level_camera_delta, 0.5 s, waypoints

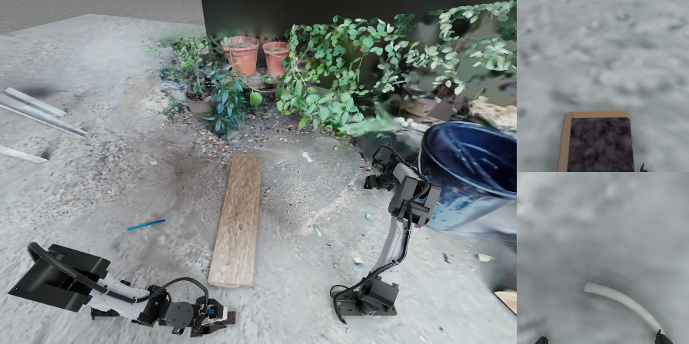R 592 807 633, 1 93 36, 100 0 -1, 60. L -102 806 86, 81 58 1, 1 0 -100, 43. Camera 823, 1 74 67, 100 -2 0

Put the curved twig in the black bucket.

R497476497505505500499 L501463501502501500520
